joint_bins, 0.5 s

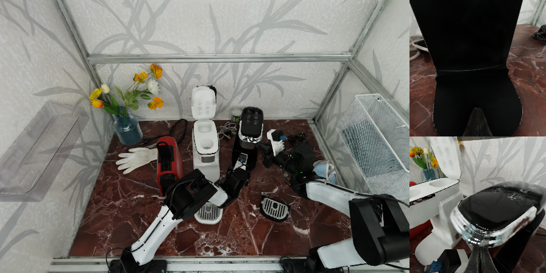R joints 11 85 38 37 -28 -4, 404 -149 205, 77 62 -17, 63 -78 -2, 0. L joints -51 140 75 45 -29 -10, 425 -108 21, 89 -36 -30, -37 -93 1, 0. Camera -108 63 861, 65 1 -76, 0 -100 -1

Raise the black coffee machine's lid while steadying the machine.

126 135 157 121 123 138 0 128 128 128 129 129 129 0
